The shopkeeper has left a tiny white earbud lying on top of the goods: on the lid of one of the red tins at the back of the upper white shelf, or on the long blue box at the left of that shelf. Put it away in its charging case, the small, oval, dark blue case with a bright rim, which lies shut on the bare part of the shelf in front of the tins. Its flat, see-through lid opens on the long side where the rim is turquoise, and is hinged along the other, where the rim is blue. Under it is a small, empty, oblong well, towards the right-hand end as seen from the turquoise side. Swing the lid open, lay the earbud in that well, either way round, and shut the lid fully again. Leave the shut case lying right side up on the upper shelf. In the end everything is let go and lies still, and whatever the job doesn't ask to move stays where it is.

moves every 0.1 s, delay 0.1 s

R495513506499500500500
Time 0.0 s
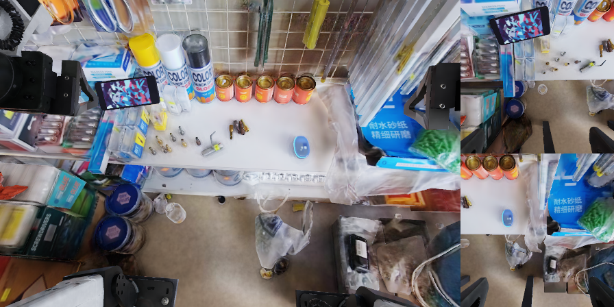C562 R568561300505587549600498494094 L432564310502589545600501493094

R490526511497500500500
R486536516497499500500
R487534519499501500492
R490532522501502499492
R490530524502503499500
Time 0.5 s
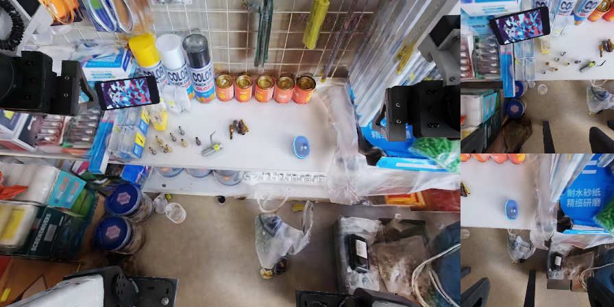C562 R562576303501591541600499499087 L432564310502589545600501493094

R490532525501503499500
R489534526500503499500
R489536526500503499500
R489537525500503499492
R489536525500503500492
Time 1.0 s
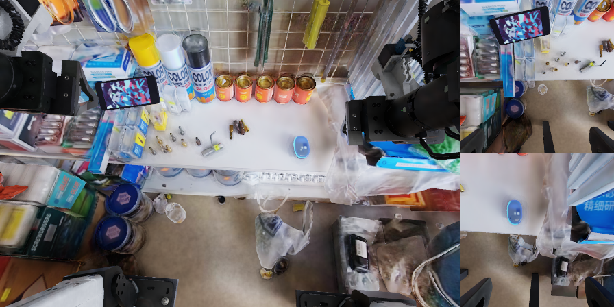C562 R556591310501593536600499500083 L432564310502589545600501493094

R489536525500503500496
R488537525500503500495
R487538524499503499495
R487538524499503499500
R487538524499502499500
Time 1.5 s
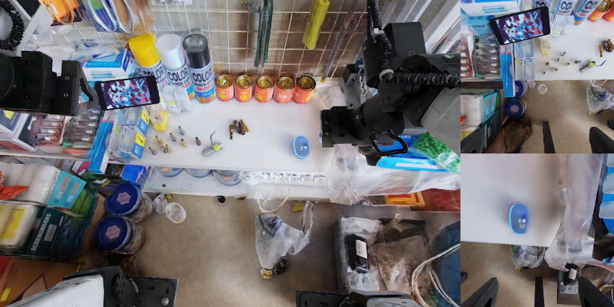C562 R550608318501595531600499501075 L432564310502589545600501493094

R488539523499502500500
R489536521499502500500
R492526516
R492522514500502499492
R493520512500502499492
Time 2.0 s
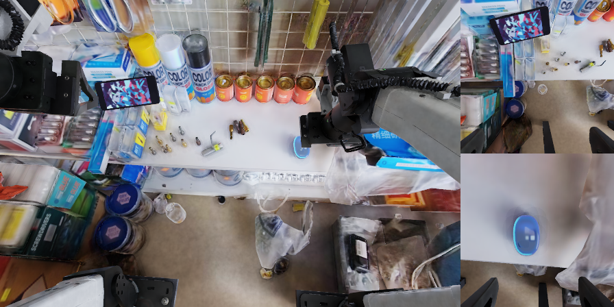C562 R546619323500596529600499501071 L432564310502589545600501493094

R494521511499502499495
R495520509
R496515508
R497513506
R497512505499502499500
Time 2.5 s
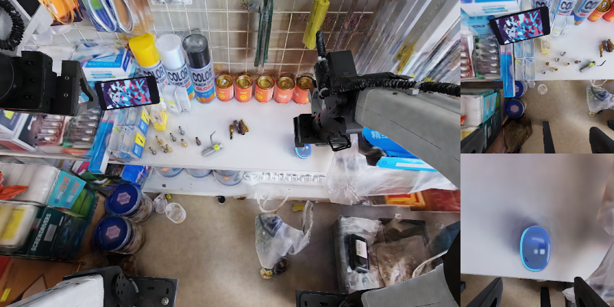C562 R544624326500596528600499501067 L432564310502589545600501493094

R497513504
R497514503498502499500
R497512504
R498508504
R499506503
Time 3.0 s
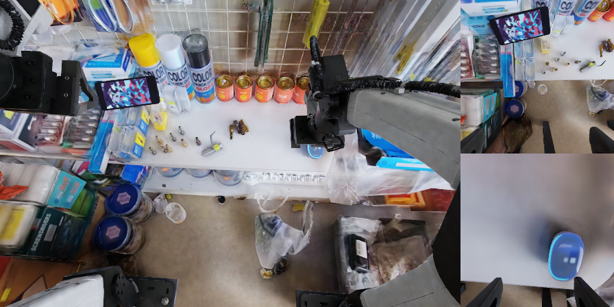C562 R543628327500596527600500501067 L432564310502589545600501493094

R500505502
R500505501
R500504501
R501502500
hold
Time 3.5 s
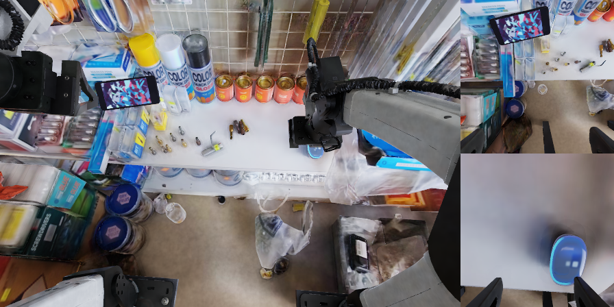C562 R543629328501596527600499499067 L432564310502589545600501493094

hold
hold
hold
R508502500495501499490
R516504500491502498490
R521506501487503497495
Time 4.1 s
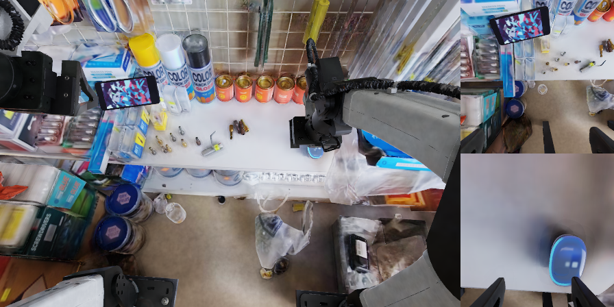C562 R544631329502597523600498498057 L432564310502589545600501493094

R525507498485504496500
R523508495485503496500
R518511490484502496500
R512507489487500497500
R509506490490500498500
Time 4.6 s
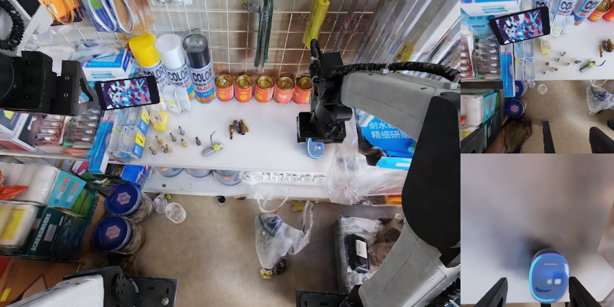C562 R549635330507599511600494494057 L432564310502589545600501493094

R508505491493500499500
R507505493495500499500
R507506494495499499500
R506507495496499500500
R505507496496499500500
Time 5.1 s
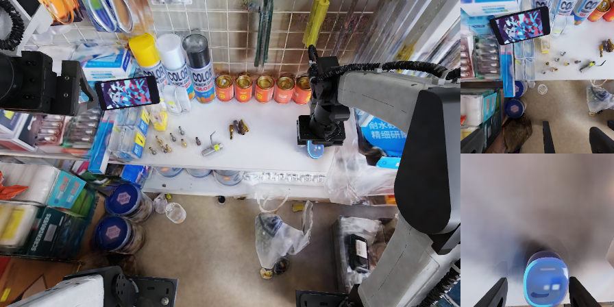C562 R550637329508599508600493493057 L432564310502589545600501493094

R505506496497499500500
R505506497
R505505497
R505504496
R505503496
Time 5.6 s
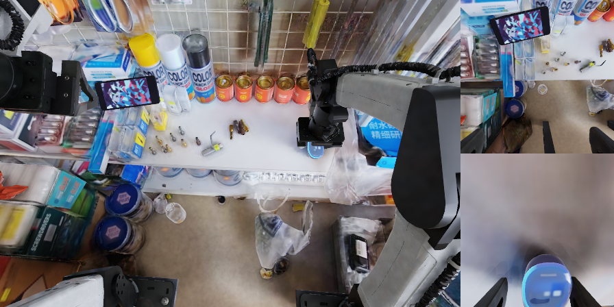C562 R550639329508599507599492493057 L432564310502589545600501493094

R505503496
R505503495
R505503495
R504502495
R502502495
R500502496
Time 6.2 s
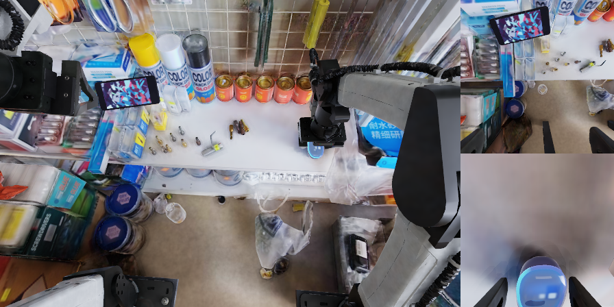C562 R551639329508599506600492494057 L432564310502589545600501493094

R500501497
R500501497
R500501497
R500501497
R500501497
R500501497
R499500498
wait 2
R499500499499500500495
R500500499500500500495
R499500500500500500494
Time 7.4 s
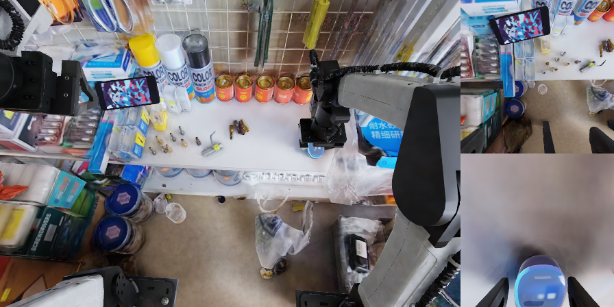C562 R551640329508600505600492495053 L432564310502589545600501493094

R500499500500500500494
R499499500500500500494
R499499500500500500494
R500499501500500500494
R500499501501500500494
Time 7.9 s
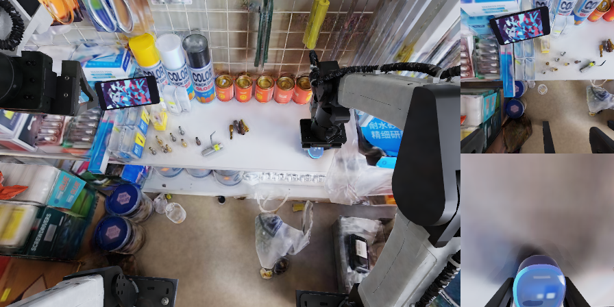C562 R551640328508600505600492495042 L432564310502589545600501493094

R499499501501500500494
R499499501501500500495
R500499501500500500495
R499498501500494500507
R498496501500488499500
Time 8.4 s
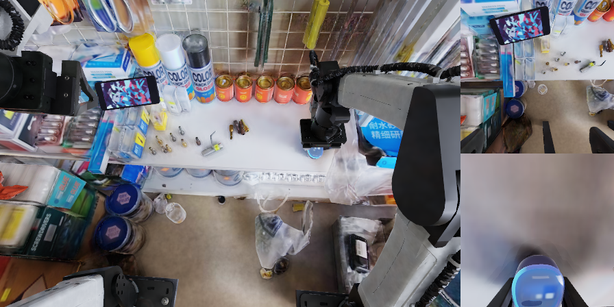C562 R551640328508600505600492495042 L432564310502589545600501493094

R495495501500481499500
R492495502500475498500
R490494502501471498500
R486494502501469498500
R484494503501468498500
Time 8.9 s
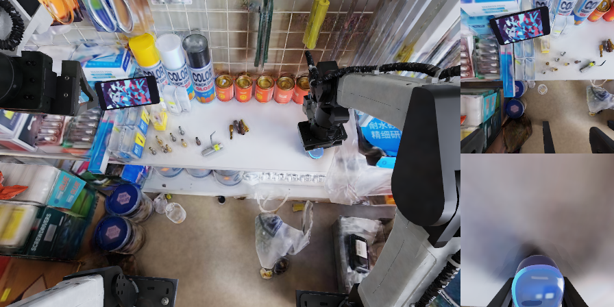C562 R550640328509599505597490520042 L432564310502589545600501493094

R482494504502468499500
R482494504502468499500
R483494505503468500500
R483494506503467500500
R483494506503467500500
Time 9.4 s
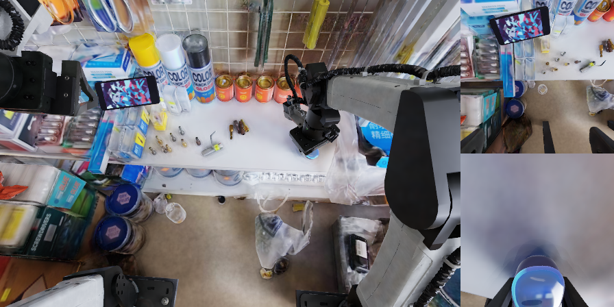C562 R546640328510599505584489554042 L432564310502589545600501493094

R483494506504467500500
R483495506504467501500
R485496506504467501500
R485496507504467502500
R486497507504467502500
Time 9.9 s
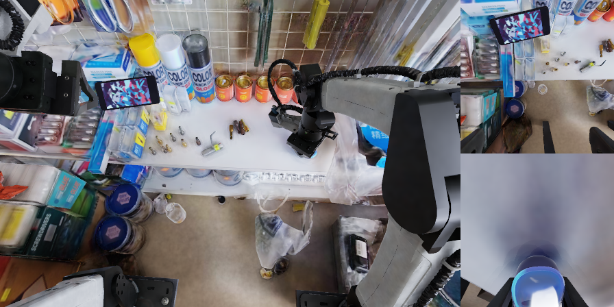C562 R544640328510599507558489580042 L432564310502589545600501493094

R486497507504466502500
R487498507503468503500
R487499506503471503500
R487499506503476503500
R488499506503480503500
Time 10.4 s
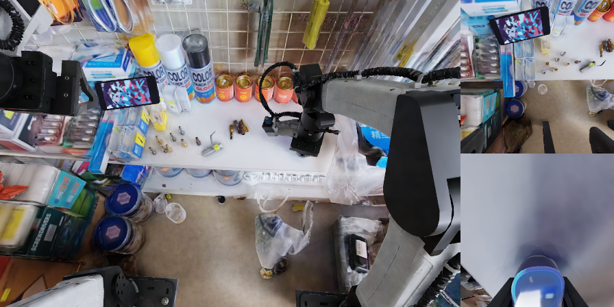C562 R543640329508599509527489596042 L432564310502589545600501493094

R489499505504486504521
R489499505504491504521
R489498505504494504512
R490495508504496504500
R491494507504497503500
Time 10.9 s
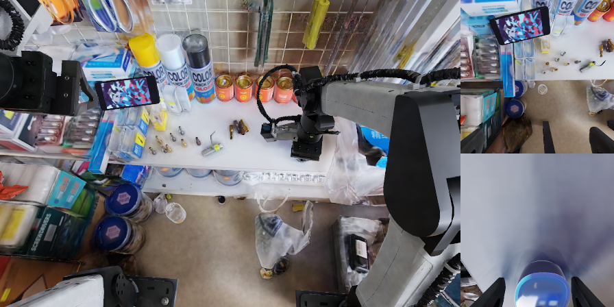C562 R542641329506599509519490598062 L432564310502589545600501493094

R493495506504498503500
R495481505508504506519
R497469502512510509519
R499463503516516511516
R500463506518520513507
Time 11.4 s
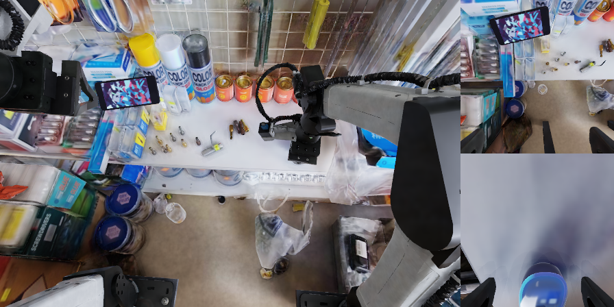C562 R539636328500599517522484596083 L432564310502589545600501493094

R501473509518522513500
R503482509518523514500
R504485510518523514500
R504483514520523515500
R504479518521524515500
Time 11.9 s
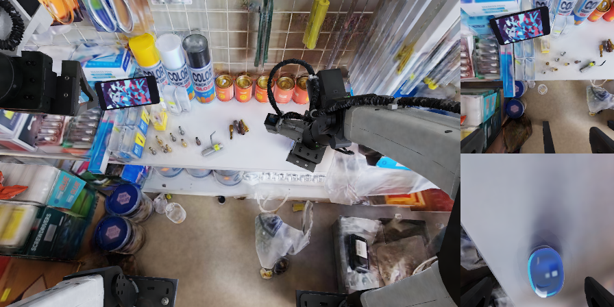C562 R539631326492593535545473585087 L432564310502589545600501493094

R504477519522524516500
R504477519523524516500
R505477519523524516500
R505476520523524516500
R505475521524524516500
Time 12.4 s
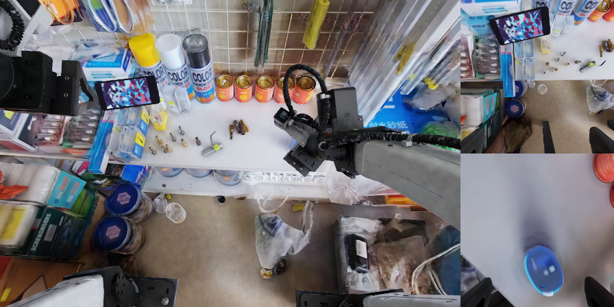C562 R539629326488583554568467566087 L432564310502589545600501493094

R505474521525524515500
R506473521525525515500
R507472521526525515500
R506471521526525515500
R507471520527525515500
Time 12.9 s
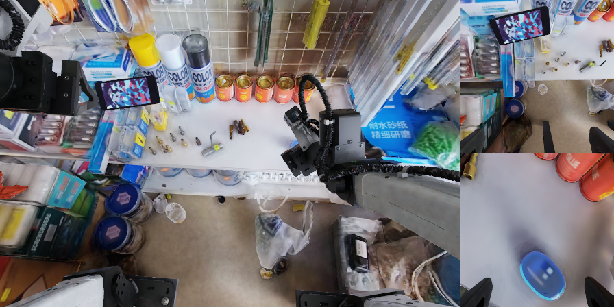C562 R539628326491570571586470541087 L432564310502589545600501493094

R508469520527526515500
R509470519528526515500
R509472518527527515500
R510476516526527516500
R511480514525527516500
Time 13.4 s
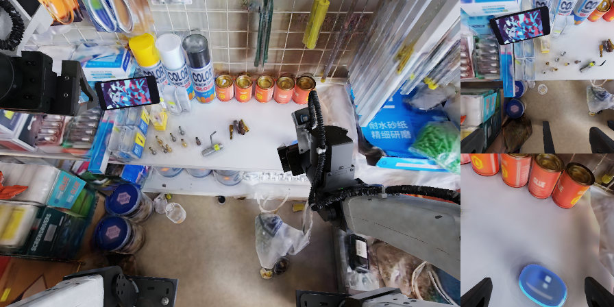C562 R538625328500552585596476514087 L432564310502589545600501493094

R513480512526527516500
R513479511527527516500
R513480508524524514500
R512480505521520512500
R513481504517516510500
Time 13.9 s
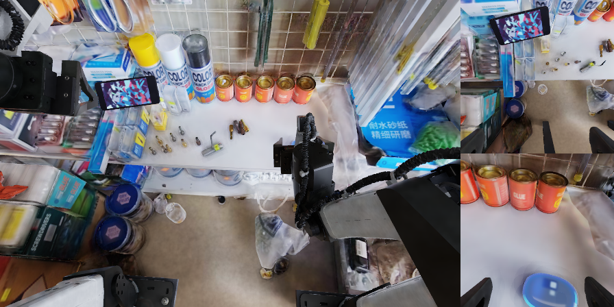C562 R539626329513537592599488490087 L432564310502589545600501493094

R512485502514513509500
R511491500512512507500
R509496498511511507500
R508495499509510505500
R508491501508509505500
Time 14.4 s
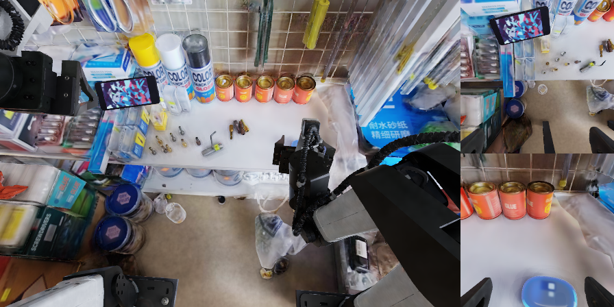C562 R540627328518531593598494483087 L432564310502589545600501493094

R509488502508508504500
R508490502507507504500
R508490502507506504500
R507492502506506503500
R506494501504505502500
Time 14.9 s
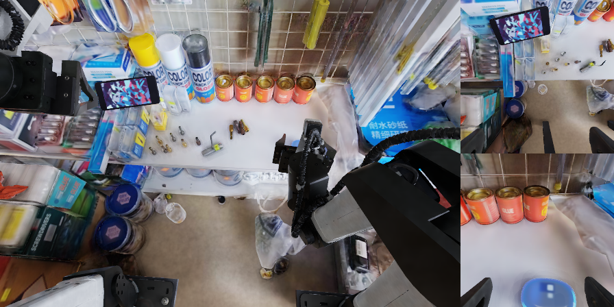C562 R541624329522527594598497478087 L432564310502589545600501493094

R505498500502504501500
R503499500
R501500501
hold
hold
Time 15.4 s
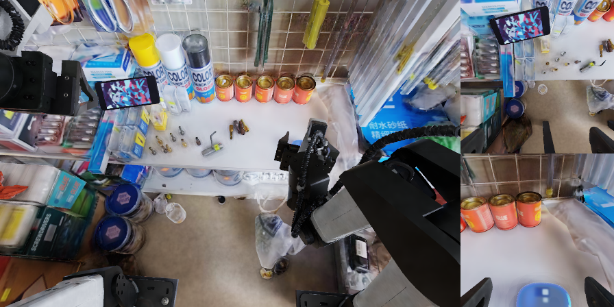C562 R542623329525525594597499475087 L432564310502589545600501493094

hold
R501507501
R502513502500500500500
R503517503500501500500
R504514504
R502503506504501502500
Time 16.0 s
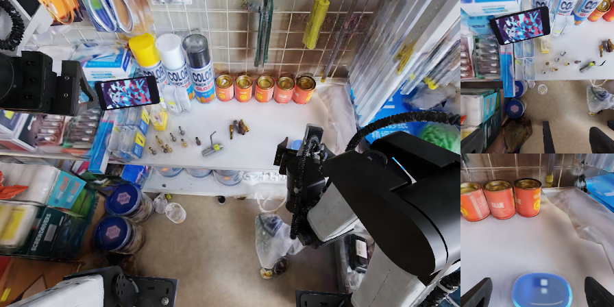C562 R542631328525529593597496475087 L431564310502589545600501493094

R502499507505502502500
R503498508505502502500
R503500508504502502500
R504501507503502502500
R504501507504502502500
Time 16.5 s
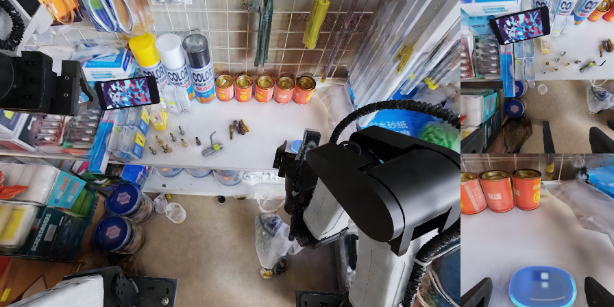C562 R542634328525528593597497475087 L431564310502589545600501493094

R504500507504502501500
R504501506503502501500
R504499506503502501500
R504497506503501501500
R504497506503501501500
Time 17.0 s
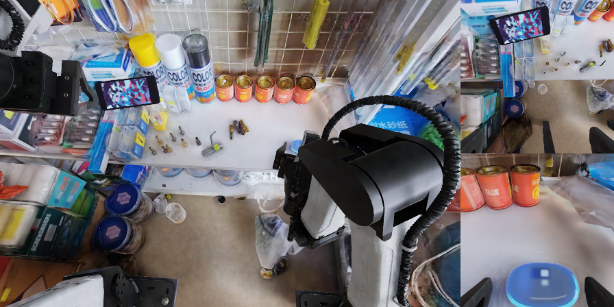C562 R543636328526527593597498474087 L431564310502589545600501493094

R504496506
R502496506
R502496505
R502496505
R501497504
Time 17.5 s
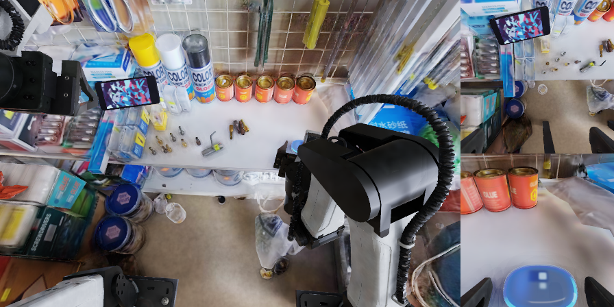C562 R544635329527526593596499473087 L431564310502589545600501493094

R500499503
R499499502
hold
hold
hold
hold
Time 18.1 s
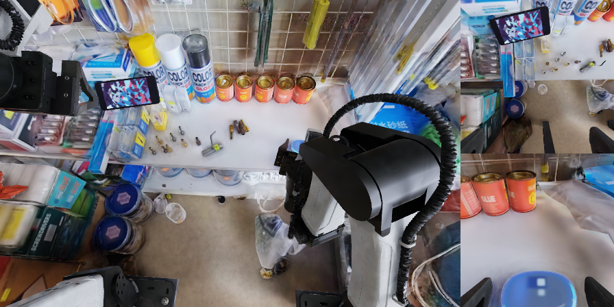C562 R544635330527525593596500472087 L431564310502589545600501493094

hold
hold
hold
R500501500500500500495
R500501500500500500495
R500501500500500500495
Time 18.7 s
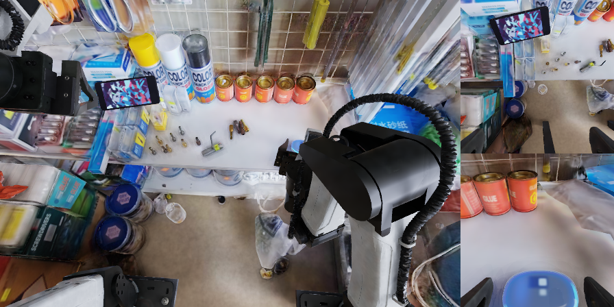C562 R544635330526525593596500473082 L431564310502589545600501493094

R500501499500500500495
R500501500500500500495
R500501500500500500495
R500500500500500500495
R500500500500500500495
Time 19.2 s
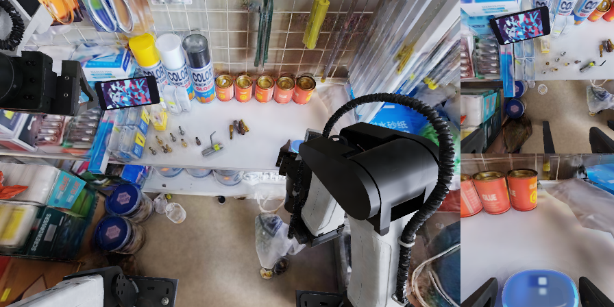C562 R544635330526525593596499473074 L431564310502589545600501493094

R500499500500500500495
R500499500500500500495
R500499500500500500495
R500500500500500500495
R500500500500500500495
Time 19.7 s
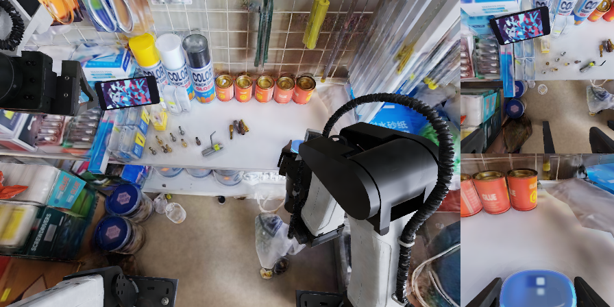C562 R544635330526525593596499473067 L431564310502589545600501493094

R500500500500500500495
R500500500500500500495
R500498500492500502509
R500497501485500505500
R501497501477500506500
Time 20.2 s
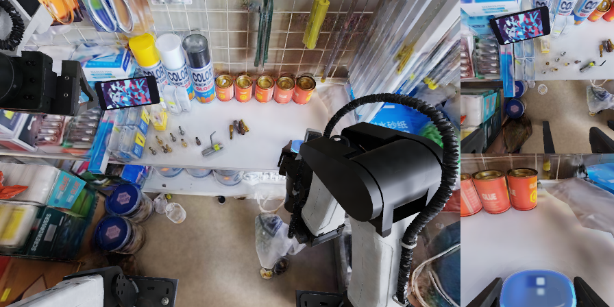C562 R544634330526529592596499473067 L431564310502589545600501493094

R500500500473500508500
R501513495467500508500
R501523488463499507500
R502526485461499507500
R502521483462500507500
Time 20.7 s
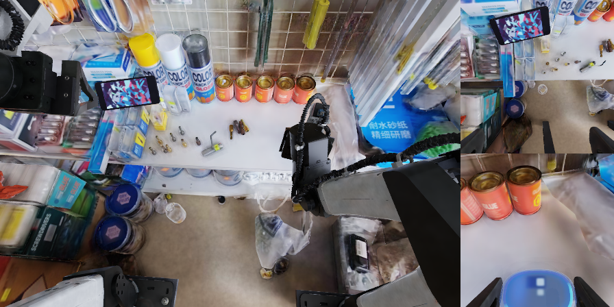C562 R544630335521554581596502474067 L431564310502589545600501493094

R501515483464500508500
R501510482465500508500
R501508481466500509500
R501508481466500509500
R501512480465500508500
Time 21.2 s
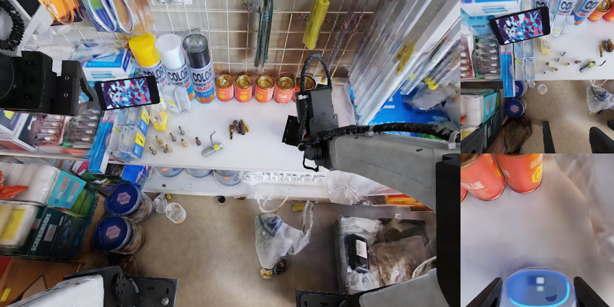C562 R544628338514579560597503474067 L431564310502589545600501493094

R501518477462500508500
R501519474461500508500
R500515473462500508500
R500512472462500508500
R499510471462499508500
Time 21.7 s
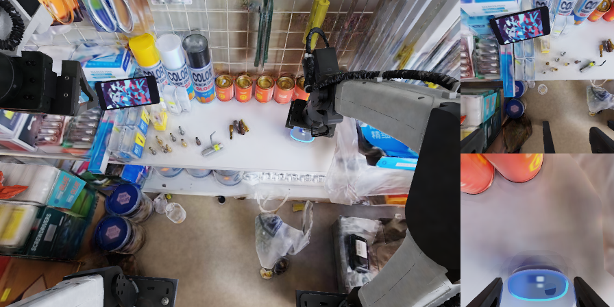C562 R545630341505595531596504473067 L431564310502589545600501493094

R499509468469499505500
R499508465476499503500
R499506463482499501500
R499505471486499501500
R499504477489499500500
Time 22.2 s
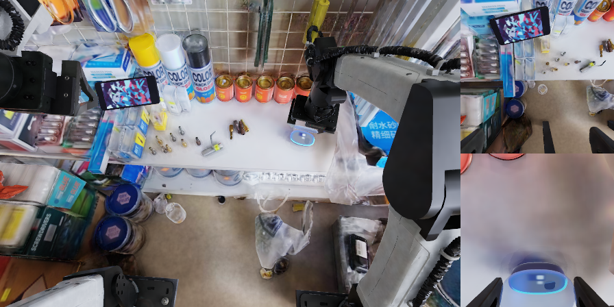C562 R545632339501599513596503472067 L431564310502589545600501493094

R499503479490499500500
R500503482491500500500
R500502486493500500500
R500502490495500500500
R500501494497500500500
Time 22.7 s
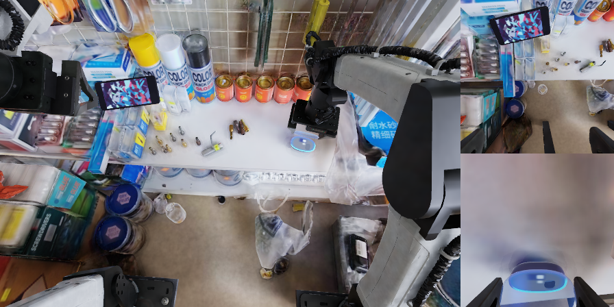C562 R545632334501600506596501473067 L431564310502589545600501493094

R500500497
hold
hold
hold
hold
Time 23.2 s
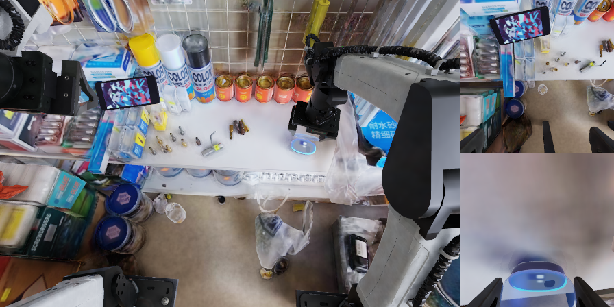C562 R545632333501600504596500473067 L431564310502589545600501493094

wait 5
R500500502501500500522
R500500501500500500522
R500500501500500500512
hold
hold
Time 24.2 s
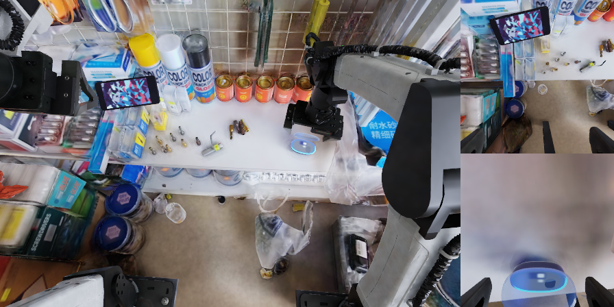C562 R545632334501600505596501473088 L431564310502589545600501493094

hold
R500495498
R500489497
R499477494
R499467491
R487465499508498499495
R475464508516496499495
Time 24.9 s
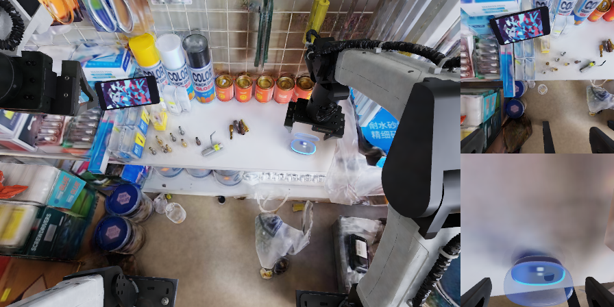C562 R545629333501600503596500473086 L431564310502589545600501493094

R467463516523494499494
R462467522526494499494
R465471527528496498494
R468472530530497498494
R468471532531498498494
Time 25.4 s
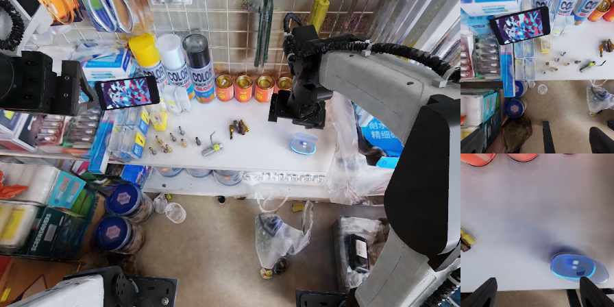C562 R530622338499597525599505485075 L431564310502589545600501493094

R468468535533498498494
R467466540534498499494
R467466541535498500494
R468466543535498500494
R468467544534497500494
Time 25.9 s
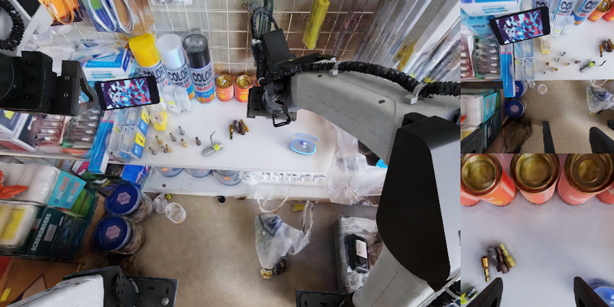C562 R514618350497584554600507496063 L431564310502589545600501493094

R476469537528499501494
R476476537527498500494
R475484538526498499494
R479490532522498499494
R476490532523498499494
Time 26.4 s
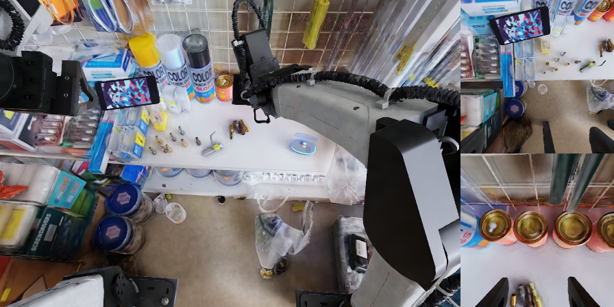C562 R505614361493569572600507503052 L431564310502589545600501493094

R476485533524498500494
R476483533524498500494
R477484529522498500494
R480480527520499501494
R482475526519500502494
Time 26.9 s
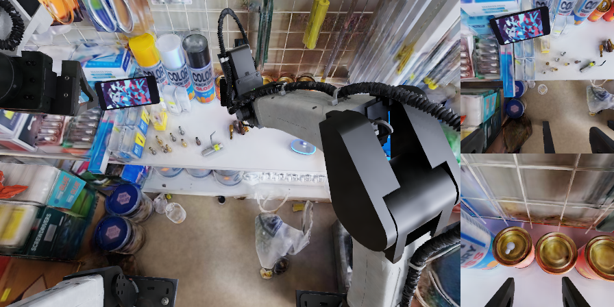C562 R498618367490559580599504509042 L431564310502589545600501493094

R484472524518501503494
R487472519516501503494
R489476515513501503494
R490479514511502503494
R489482514511502502494
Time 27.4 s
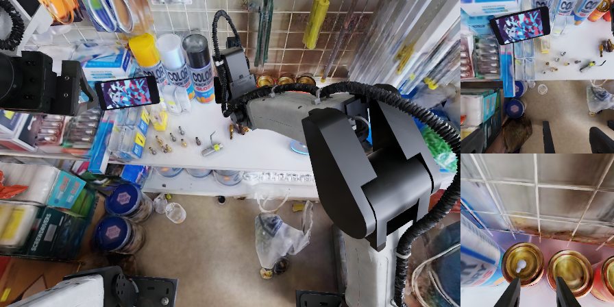C562 R494617372489553584599504511030 L431564310502589545600501493094

R488484513510502502494
R488485512509502502500
R491483511509502503500
R494481510509502503500
R496481508509502503500
